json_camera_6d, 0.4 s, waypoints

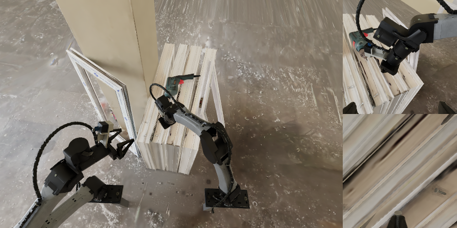R -22 48 1046, -13 24 96, 83 -51 24, 4. L -185 88 741, 70 -44 56, 71 43 -55, 81. Camera 1593, 1 -51 -86
{"right": {"position": [-0.022, 0.048, 1.046], "rotation": [-0.545, -0.827, 0.134, 0.828, -0.507, 0.241], "gripper": 0.004}, "left": {"position": [-0.185, 0.088, 0.741], "rotation": [0.000, -0.789, -0.615, 0.714, 0.430, -0.552], "gripper": 0.081}}

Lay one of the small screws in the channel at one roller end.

{"right": {"position": [0.060, -0.025, 0.934], "rotation": [-0.184, -0.976, 0.113, 0.966, -0.201, -0.164], "gripper": 0.000}, "left": {"position": [-0.185, 0.088, 0.741], "rotation": [0.001, -0.790, -0.613, 0.714, 0.430, -0.552], "gripper": 0.082}}
